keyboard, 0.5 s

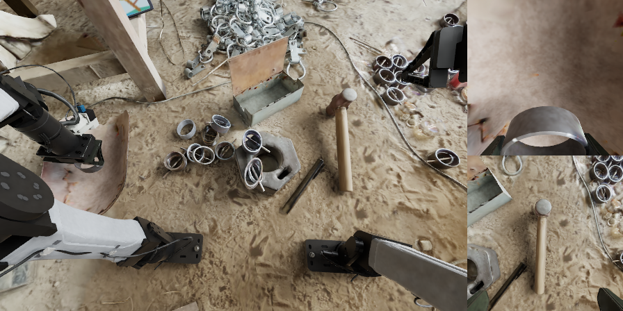R 309 235 228, 2 87 49, 100 -1 -2, 92. L -418 466 186, -12 99 -9, 99 12 -4, 65. Camera 542, -4 92 39, 100 4 0

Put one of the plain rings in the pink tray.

L> a2 f17 s2 x42
